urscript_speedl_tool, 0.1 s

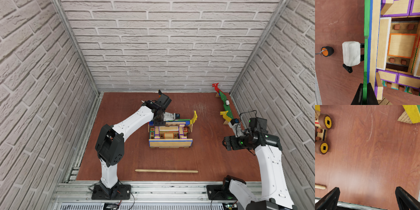R 402 717 329, -8 91 41, 99 0 17, 87. L 29 743 483, 19 92 36, 1 36 -93, 4. Camera 903, 0 78 63, 100 0 0

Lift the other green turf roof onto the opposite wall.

speedl(in_tool([0.000, 0.000, 0.000, 0.00, 0.00, 0.00]), a=5) # right
rq_move(14) # right
speedl(in_tool([0.066, -0.032, -0.063, 0.13, 0.27, -0.01]), a=5) # left
rq_move(255) # left
